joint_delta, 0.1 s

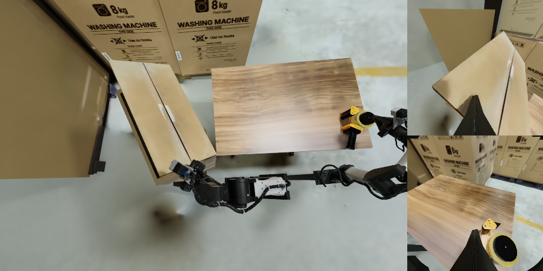R joints -56 75 63 -59 -63 -68, 266 -355 238, 82 37 -43, 41 -91 -1, 0. L joints 87 90 132 -61 33 10, 110 585 525, 59 77 -26, 79 -61 1, 0. Camera 47 456 1193, 22 3 -97, -10 -99 -5

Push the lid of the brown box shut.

L517533506467574561500
